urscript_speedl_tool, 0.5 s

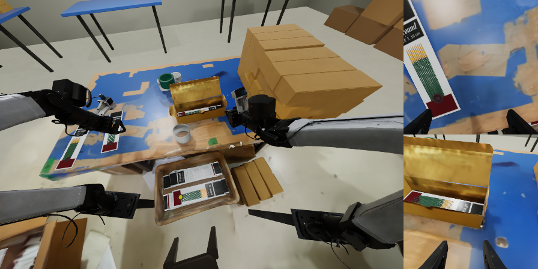R 119 399 373, -38 43 82, 91 0 42, 43. L -425 416 298, -1 95 32, 99 7 -16, 90. Camera 528, -4 85 52, 100 4 0

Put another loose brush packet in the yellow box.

speedl(in_tool([0.000, 0.000, 0.000, 0.00, 0.00, 0.00]), a=5) # right
rq_move(140) # right
speedl(in_tool([-0.106, -0.056, 0.034, 0.10, 0.07, -0.52]), a=5) # left
rq_move(0) # left
